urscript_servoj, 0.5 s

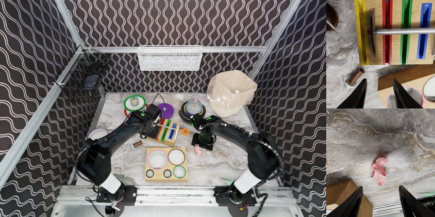R joints 34 95 66 -63 0 50, 233 -152 67, -3 -1 -100, -31 -95 2, 65. L joints -32 90 72 -56 -3 -13, 290 132 123, 25 -9 -97, -32 -95 0, 47. Camera -130 56 870, 63 1 -77, 1 -100 -1
servoj([0.5854, 1.6630, 1.1563, -1.1027, -0.0057, 0.8804]) # right
rq_move(74) # right
servoj([-0.5507, 1.5779, 1.2580, -0.9815, -0.0441, -0.2319]) # left
rq_move(125) # left

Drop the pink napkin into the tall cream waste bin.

servoj([0.5784, 1.7079, 1.0553, -0.9290, -0.0066, 0.8413]) # right
rq_move(70) # right
rq_move(123) # left
